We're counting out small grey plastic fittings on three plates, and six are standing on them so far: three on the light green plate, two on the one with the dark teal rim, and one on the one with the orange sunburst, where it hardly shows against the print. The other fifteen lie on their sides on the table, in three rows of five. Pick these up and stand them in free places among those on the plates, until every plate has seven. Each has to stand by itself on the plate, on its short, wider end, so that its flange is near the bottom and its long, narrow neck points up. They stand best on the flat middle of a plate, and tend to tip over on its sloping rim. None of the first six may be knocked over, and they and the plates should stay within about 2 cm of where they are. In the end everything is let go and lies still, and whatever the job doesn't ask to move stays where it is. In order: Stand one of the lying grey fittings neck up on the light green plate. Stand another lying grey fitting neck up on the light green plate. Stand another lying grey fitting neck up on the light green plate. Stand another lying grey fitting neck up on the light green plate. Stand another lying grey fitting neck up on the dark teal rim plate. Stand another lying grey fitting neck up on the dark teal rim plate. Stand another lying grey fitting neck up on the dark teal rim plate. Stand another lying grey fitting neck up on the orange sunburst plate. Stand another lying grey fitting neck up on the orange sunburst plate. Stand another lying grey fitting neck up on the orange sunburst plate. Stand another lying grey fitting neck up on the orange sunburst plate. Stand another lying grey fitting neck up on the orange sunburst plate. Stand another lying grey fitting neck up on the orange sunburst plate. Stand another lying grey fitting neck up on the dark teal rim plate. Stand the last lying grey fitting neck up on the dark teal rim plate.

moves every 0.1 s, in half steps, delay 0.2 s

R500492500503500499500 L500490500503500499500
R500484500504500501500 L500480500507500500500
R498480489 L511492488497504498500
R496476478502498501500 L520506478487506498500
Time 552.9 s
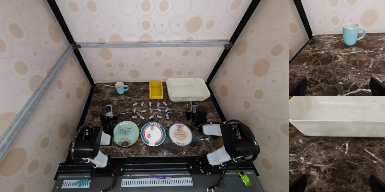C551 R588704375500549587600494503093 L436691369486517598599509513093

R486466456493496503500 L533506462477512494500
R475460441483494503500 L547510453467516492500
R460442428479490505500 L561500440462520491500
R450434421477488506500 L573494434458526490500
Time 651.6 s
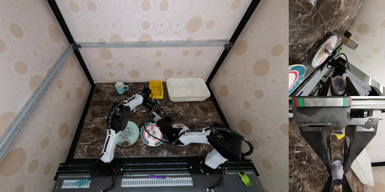C551 R534691358499532595547417529014 L534693362586541470550419530022

R499496502 L500498500500500500504
R499496502 L500498500500500500517
R499496502 L500498500500500500517
R500496493502498501500 L494498508504500501511
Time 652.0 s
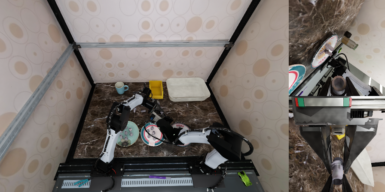C551 R534692358499533594547417529014 L534693362586541469550419531024

R499492484501496503500 L487500518507498500500
R508514457486486503500 L470508536533502501500
R519536430470476501500 L455516551558504504500
R546544405452474510500 L439520560591514509500
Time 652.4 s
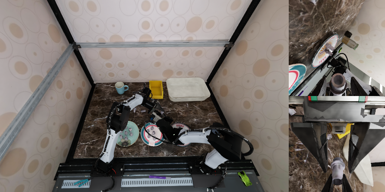C551 R534692358499534594545416531014 L534693362586542469550419530037

R566544397439478518500 L430520559613524515500
R593542387431488530500 L422522556631538525500
R614546377422498536500 L415526556640548534500
R628558368414516540500 L406536559640558544500
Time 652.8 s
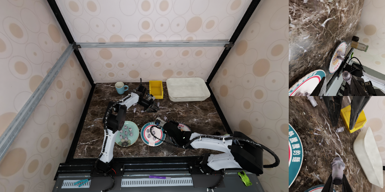C551 R541693346486550585545426551014 L525695369583553482553415495037

R630564361407526543500 L397542560636564553500
R620562383409542537500 L397550560623570558500
R609556405412554532500 L400552557612572563500
R570546434420550520500 L414554550591568558500
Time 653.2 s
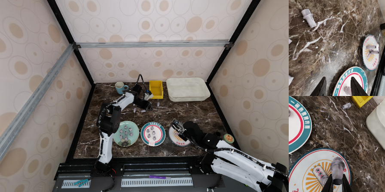C551 R562692332479570569566458562014 L511698373570572500555447435037

R540528457428542516500 L427554542573562556500
R510520475444528510500 L452546535552548544500
R499516487455520508500 L471538528538536533500
R495512489474512506500 L483530525526522523500
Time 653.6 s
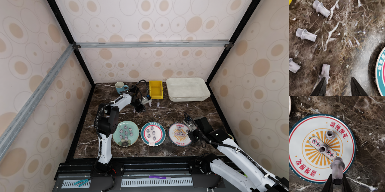C551 R576697325490590543585485551014 L500705376553584510535489407037

R494504491487506508500 L488524521517512514500
R494502491493504507500 L491522520510504510500
R494502491495502507500 L493518517507502507500
R493500493497502505500 L495518518507500507500
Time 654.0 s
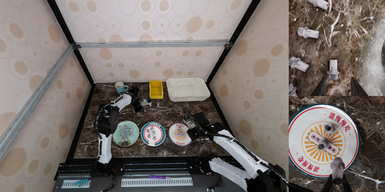C551 R576699324491595531588492547014 L497707378547587513524502403037

R495500494497502505500 L495518518505498506500
R495500497 L494516515504498505500
R497500498 L496516509
L499516504
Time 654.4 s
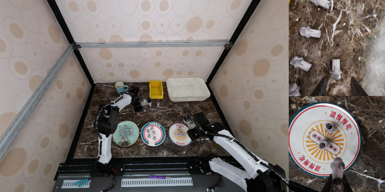C551 R576699323490595530588494547014 L497707379546588516523505403037

L501512503
L500504500
L502498501
L502496501
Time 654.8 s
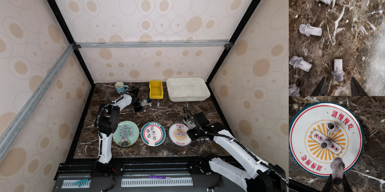C551 R575699323489595529588496547014 L496709380544588516524506403037

L502496501
L502496501
L502496501
L502496501
L502496501
L502496501
L502496501
R499518502487500494500 L502508501497500501500
R498536503475500490500 L502518501494498501500
R498550503466500486500 L500530500492498502500
R499556502463500487500 L499540497489498502500
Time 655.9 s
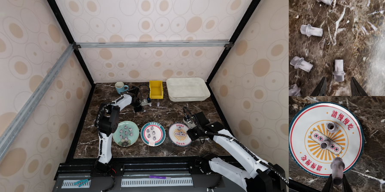C551 R575699324490596527588496547014 L496709380544588516524506403037

R500534500477500491500 L498540496489498502500
R499516502489500495500 L499534497491498503500
R499504497 L501524496493498503500
R501504496 L501518496
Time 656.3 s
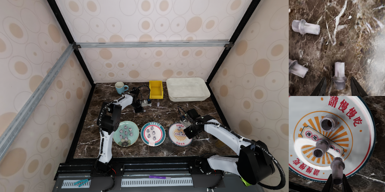C551 R575707324496599510588498547014 L496715381543589513524503403037

R502506494 L498514496
R502506494 L498512496
R504516491491500496500 L498512496
R506526487487500494500 L498510496
R506526487485500494500 L498510496
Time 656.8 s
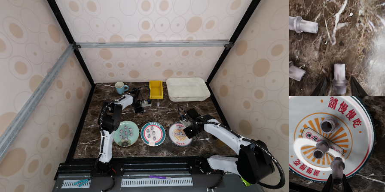C551 R575707324496599510588498547014 L496716381543590512524502403037

R505520489489500495500 L498510496
R504512491492500497521 L498510496497498501477
R502506494497500498521 L498508496497500501477
R502498494503500499513 L498506496497500501487
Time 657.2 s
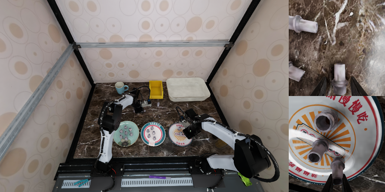C551 R575710323499600504588499547018 L496717381543590512524501403032

R502490497508500503500 L498504496497500501494
R503486495510500502500 L499498497500500500494
R503484495512498504500 L501490496500500500494
R505478493518498505500 L512466501507502493490
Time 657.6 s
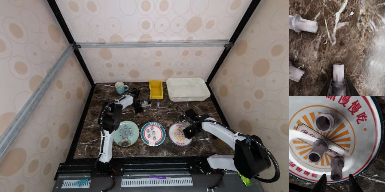C551 R575709324498600506589499546034 L496717381542590512524501403022

R506472492521498508500 L524442507516506487490
R475438522543498525500 L554404506531514466504
R445406552562496543500 L582368501545524446500
R420392573570494563514 L606348481551536430500
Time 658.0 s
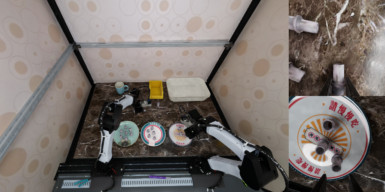C551 R575704324495599515589498546034 L497717381543590512525501403022

R406388583572494575514 L618344467554544423500
R394406590557488576507 L621360452552554422500
R388418598545484575500 L620376442551560423490
R384438604531480568500 L617396437549562427490
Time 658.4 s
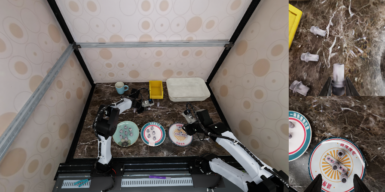C551 R565688334468581548588506548047 L508704377567571520515513402022

R385456603521476561500 L610406433547564433504
R396476591513476551500 L595420440544558440500
R406478583514476544500 L581438449538554449500
R424476567513482534500 L556470461526542462500
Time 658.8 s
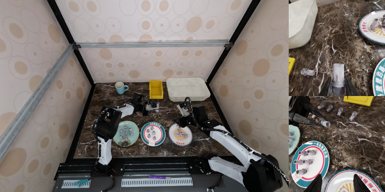C551 R551686347444566550580527554047 L524695368589545509497526404022

R439480553512484525500 L536488469517532473500
R447486541509486518500 L522482479514522480490
R446492536505486513500 L513474485513516485504
R456486525508488510500 L510470485512512489500
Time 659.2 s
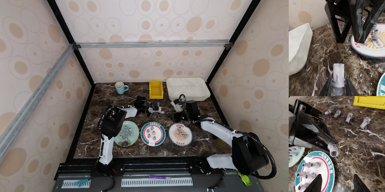C551 R542690356434560545573538557047 L532695364595530497486535407022

R467480516510490510500 L509474487511510491500
R479474510512494508500 L508478488510510492490
R483474510512494508500 L508478488508510491490
R483476507512494508500 L508480488507508493504
